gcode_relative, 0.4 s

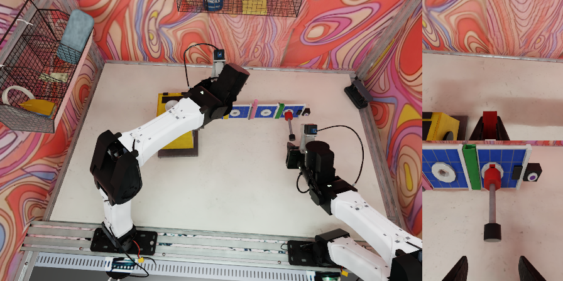R 317 -229 111, 85 7 -53, 7 -100 -2, 48. L 459 40 243, 87 9 -49, 10 -100 0, 11. Camera -87 24 853, 48 3 -88, 6 -100 0

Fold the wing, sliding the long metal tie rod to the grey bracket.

T1 G91 G1 X15.7 Y1.5 Z-12.2 A-0.2 B0.4 C0.0 S48.4
T2 G91 G1 X0.0 Y0.0 Z0.0 A0.0 B0.0 C0.0 S0.0
